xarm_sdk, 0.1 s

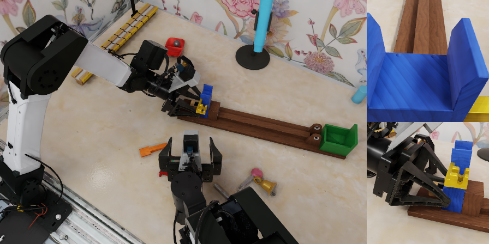R 299 41 83, 85 51 -13, 52 -86 2, 93. L 430 98 46, 25 -90 -37, -96 -28 4, 58. Camera -7 -140 714, 46 30 -83, 54 -84 -1
right.set_servo_cartesian([298.9, 40.8, 83.1, 173.5, -82.2, 37.5])
right.set_gripper_position(850)
left.set_servo_cartesian([430.2, 98.2, 46.2, 173.2, -68.2, -67.2])
left.set_gripper_position(527)

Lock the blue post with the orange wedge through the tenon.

right.set_servo_cartesian([298.9, 40.8, 83.3, 173.5, -82.2, 37.5])
left.set_servo_cartesian([422.3, 131.8, 78.2, 175.4, -67.3, -68.1])
left.set_gripper_position(533)
